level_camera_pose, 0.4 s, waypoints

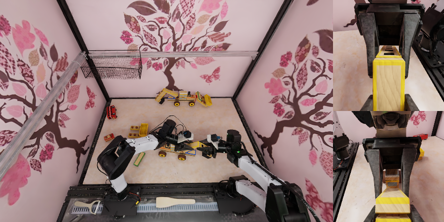R 186 716 331, -97 19 18, 18 1 98, 31. L 144 732 339, 92 35 -17, -18 -2 -98, 31. Camera 887, 0 77 63, 100 0 0
R547679333403519518518501598031 L536683335592535483482498402031

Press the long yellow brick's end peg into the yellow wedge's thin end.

R548680332403519518519502598018 L537683334592535483482499402018
